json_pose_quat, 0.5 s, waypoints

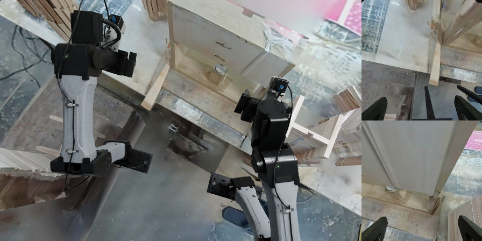R 278 -170 320, 84 1 -55, 0 -100 -1, 92. L 274 273 317, 47 -1 -88, -1 -100 0, 92. Camera 2 1 968, 21 6 -98, 28 -96 1
{"right": {"position": [0.278, -0.170, 0.320], "rotation": [0.006, -0.879, 0.003, -0.477], "gripper": 0.092}, "left": {"position": [0.274, 0.273, 0.317], "rotation": [0.003, 0.970, -0.006, 0.243], "gripper": 0.092}}

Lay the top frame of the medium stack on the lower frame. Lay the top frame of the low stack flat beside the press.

{"right": {"position": [0.271, -0.186, 0.325], "rotation": [-0.001, -0.884, 0.013, -0.467], "gripper": 0.081}, "left": {"position": [0.234, 0.305, 0.290], "rotation": [0.004, 0.979, -0.007, 0.204], "gripper": 0.081}}
